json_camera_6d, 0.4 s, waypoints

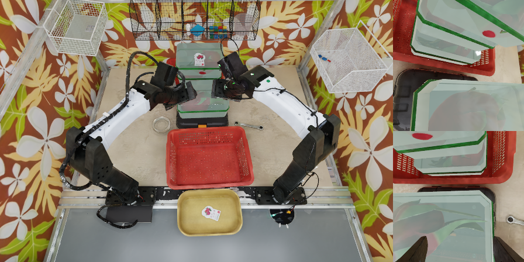R 99 -151 831, -24 -3 97, 97 10 24, 68. L -45 -136 841, 44 -8 89, 85 -29 -45, 91. Camera 887, -1 -49 -87
{"right": {"position": [0.099, -0.151, 0.831], "rotation": [0.107, -0.994, -0.005, 0.966, 0.103, 0.239], "gripper": 0.068}, "left": {"position": [-0.045, -0.136, 0.841], "rotation": [-0.294, -0.954, 0.064, 0.847, -0.291, -0.445], "gripper": 0.091}}

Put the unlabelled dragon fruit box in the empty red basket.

{"right": {"position": [0.084, -0.094, 0.779], "rotation": [0.068, -0.995, 0.073, 0.922, 0.091, 0.375], "gripper": 0.068}, "left": {"position": [-0.004, -0.091, 0.779], "rotation": [-0.254, -0.961, 0.108, 0.760, -0.267, -0.593], "gripper": 0.091}}
